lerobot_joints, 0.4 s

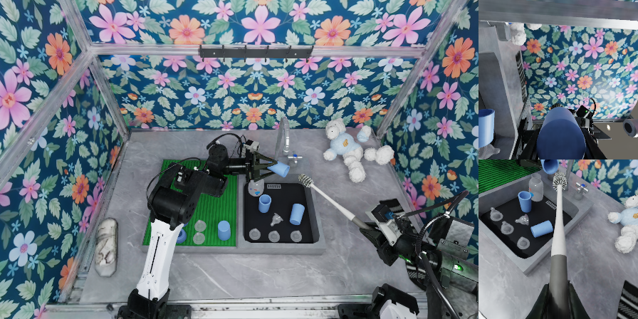R joints -29 28 39 -62 -45 -57, 178 -266 207, 70 40 -59, 62 -76 21, 19. L joints -23 132 75 70 69 -104, 410 -38 177, -4 -100 7, 6 7 100, 39. Camera -116 86 856, 63 -2 -77, -1 -100 1
{"right_j1.pos": -28.6, "right_j2.pos": 28.2, "right_j3.pos": 39.3, "right_j4.pos": -62.1, "right_j5.pos": -45.0, "right_j6.pos": -56.8, "right_grip.pos": 19, "left_j1.pos": -23.0, "left_j2.pos": 131.8, "left_j3.pos": 74.8, "left_j4.pos": 69.8, "left_j5.pos": 68.6, "left_j6.pos": -103.8, "left_grip.pos": 40}

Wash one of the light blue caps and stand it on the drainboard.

{"right_j1.pos": -27.7, "right_j2.pos": 27.6, "right_j3.pos": 39.1, "right_j4.pos": -62.0, "right_j5.pos": -46.2, "right_j6.pos": -54.9, "right_grip.pos": 0, "left_j1.pos": -23.0, "left_j2.pos": 131.8, "left_j3.pos": 74.8, "left_j4.pos": 69.9, "left_j5.pos": 68.6, "left_j6.pos": -103.8, "left_grip.pos": 29}
